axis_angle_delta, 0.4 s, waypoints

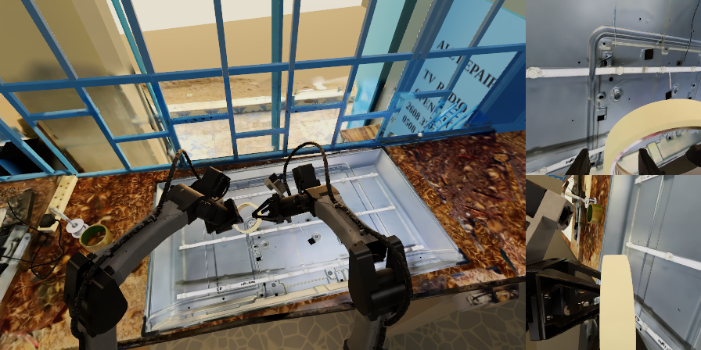R 380 -73 187, 4 90 -44, 20 -44 -87, 18. L 372 -5 160, 19 -43 -88, 22 -86 47, 38. Camera -43 -66 890, 64 -4 -77, -6 -100 0

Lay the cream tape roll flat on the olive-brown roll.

right position: -0.1 0.0 0.0; rotation: 0.20 0.73 -0.65 0.1; gripper: 1.1
left position: 0.1 0.1 -0.2; rotation: 0.83 -0.09 0.55 0.5; gripper: 3.8
